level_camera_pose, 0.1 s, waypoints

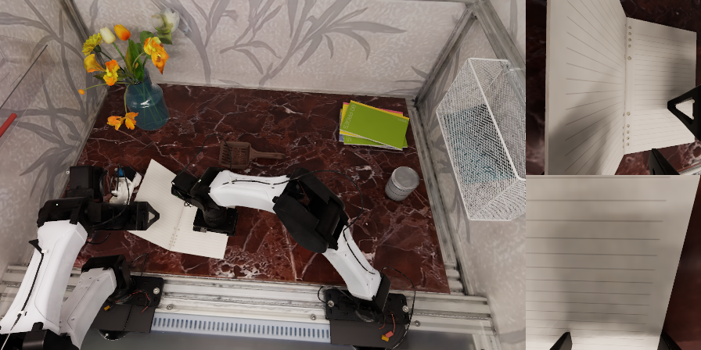R -110 846 344, -4 100 -1, 99 4 -14, 64. L -283 758 345, 37 85 38, 93 -34 -13, 58. Camera 860, 2 85 53, 100 -2 0
R472711336496600499599504486064 L429689336537585538593466487058

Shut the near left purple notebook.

R470712337489599501598511485064 L427686342541580545591461487054
